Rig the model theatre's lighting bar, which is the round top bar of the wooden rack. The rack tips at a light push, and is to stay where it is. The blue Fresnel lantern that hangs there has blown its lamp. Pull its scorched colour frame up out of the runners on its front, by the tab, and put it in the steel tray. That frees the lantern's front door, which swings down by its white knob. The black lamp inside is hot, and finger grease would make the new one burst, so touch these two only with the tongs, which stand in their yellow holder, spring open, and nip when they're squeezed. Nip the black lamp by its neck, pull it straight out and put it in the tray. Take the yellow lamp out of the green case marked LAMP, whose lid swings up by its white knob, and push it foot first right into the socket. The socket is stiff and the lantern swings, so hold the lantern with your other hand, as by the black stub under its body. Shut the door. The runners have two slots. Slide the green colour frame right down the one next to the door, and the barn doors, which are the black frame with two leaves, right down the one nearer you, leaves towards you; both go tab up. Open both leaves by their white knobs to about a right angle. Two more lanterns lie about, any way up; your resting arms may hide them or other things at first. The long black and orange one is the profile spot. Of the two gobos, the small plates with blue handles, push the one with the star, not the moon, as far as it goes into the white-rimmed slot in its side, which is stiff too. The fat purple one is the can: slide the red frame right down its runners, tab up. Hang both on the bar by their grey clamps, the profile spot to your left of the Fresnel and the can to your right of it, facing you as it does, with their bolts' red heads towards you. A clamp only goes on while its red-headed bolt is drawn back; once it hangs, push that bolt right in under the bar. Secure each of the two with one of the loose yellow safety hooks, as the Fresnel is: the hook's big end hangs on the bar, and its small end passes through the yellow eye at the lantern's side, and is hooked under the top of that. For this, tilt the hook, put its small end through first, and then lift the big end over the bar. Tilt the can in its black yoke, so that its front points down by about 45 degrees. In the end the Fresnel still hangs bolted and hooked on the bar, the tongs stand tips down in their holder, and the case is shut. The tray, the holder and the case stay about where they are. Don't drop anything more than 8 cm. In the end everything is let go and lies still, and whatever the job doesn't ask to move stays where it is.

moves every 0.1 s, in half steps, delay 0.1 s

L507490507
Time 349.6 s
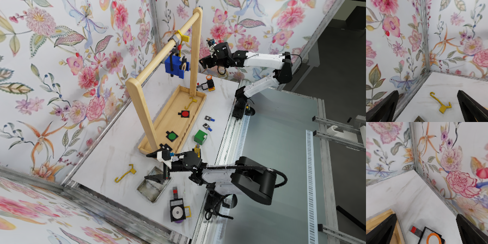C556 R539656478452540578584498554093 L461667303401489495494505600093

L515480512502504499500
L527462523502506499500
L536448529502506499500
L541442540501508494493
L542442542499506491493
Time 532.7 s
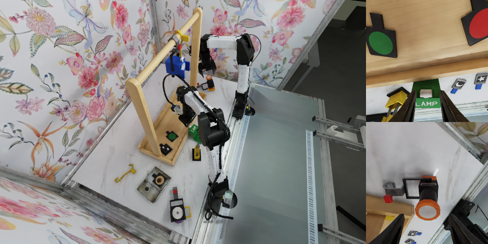C556 R547687475524597505597475508068 L509702379505600498556499583038

L503518491
L504514492
L504512492
L503510491
L505510489
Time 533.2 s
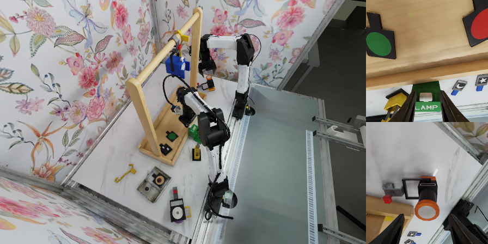C556 R547687475525597506596475508068 L509702379505600499556498583038

L505510489
L505510489
L505510489
L505510489
L505510489
L503508491
L502504496
hold
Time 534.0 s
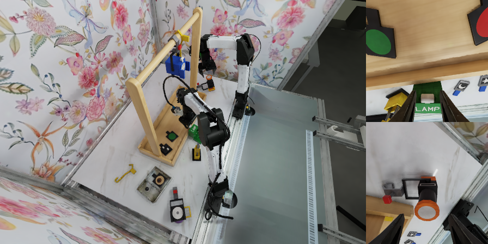C556 R547687475525597506596475508068 L510704378505600497556499583038

hold
L502500499500500500474
L502500499500500500474
L502500499500500500487
L502500499500500500493
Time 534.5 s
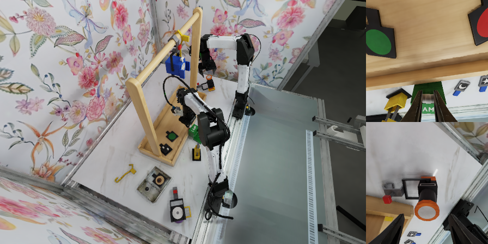C556 R547687475525597506596475508068 L510704378505600497556500583019

L502500499500500500493
L502500499500500500494
L512492492502500503504
L520486487503500505490
L529478478504500507490
L535470474504500507504
L538470474506500508500
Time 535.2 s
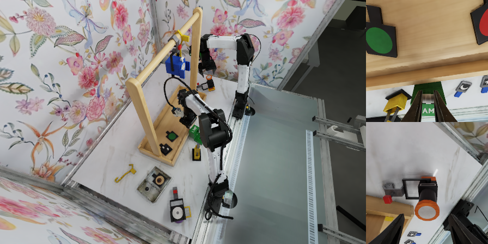C556 R547687475525597506596475508069 L511704376503600499556499583019

L538472474506500508500
L538480474506500508500
L539486476504498507500
L540492473504498507500
L540498473504498507500
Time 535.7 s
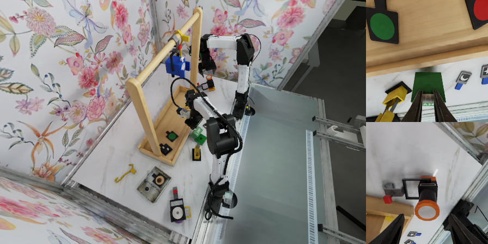C556 R547687475525597506596475508069 L517700372496600504557499582019

L541506475504498507500
L539512476502498506500
L536518478503498505500
L531522482504498507500
L518520491503498508500
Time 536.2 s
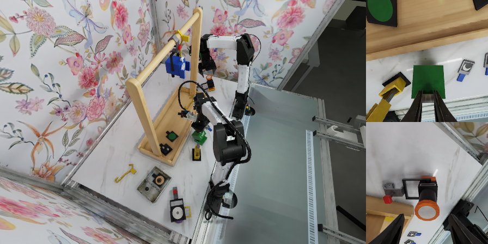C556 R547687475525597506596475508069 L525700366493600506557499582019

L508520497504496509500
L501516504508496512500
L497510507508496512500
L491504508510496515500
L491498508510496515500
